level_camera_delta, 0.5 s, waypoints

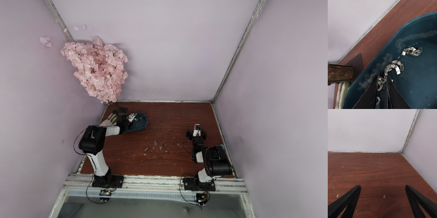R 245 820 456, 16 22 96, 99 -7 -15, 93. L -316 877 600, 11 61 79, 75 47 -46, 18. Camera 930, -1 77 63, 100 1 0

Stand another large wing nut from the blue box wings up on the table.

R500500500500500500500 L504526512499503501499
